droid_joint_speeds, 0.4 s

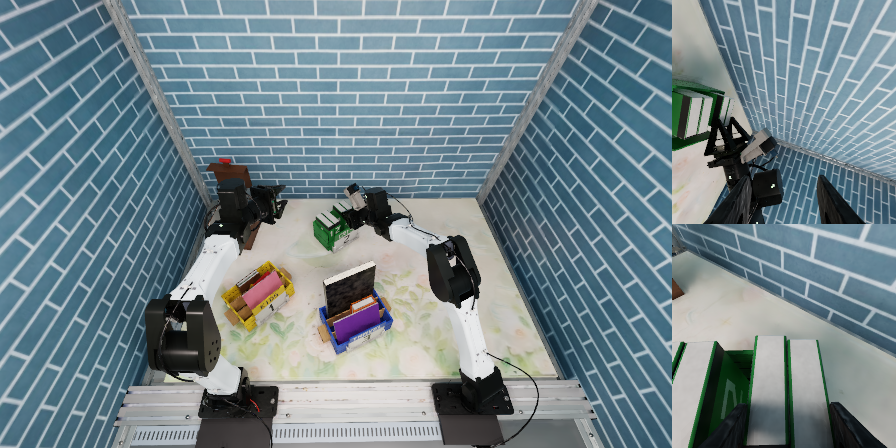R joints 26 135 106 -2 -11 -7, 579 -1 127, 68 52 -52, 61 -79 1, 52. L joints -2 91 74 -2 30 -94, 478 206 309, 81 -53 -27, 34 4 94, 46. Camera -130 60 895, 65 -1 -76, -1 -100 1

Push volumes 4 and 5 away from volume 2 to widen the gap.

[0.00, 0.00, 0.02, -0.02, 0.00, 0.00, 0.88, 0.00, 0.00, 0.00, 0.00, 0.00, 0.00, 0.50]
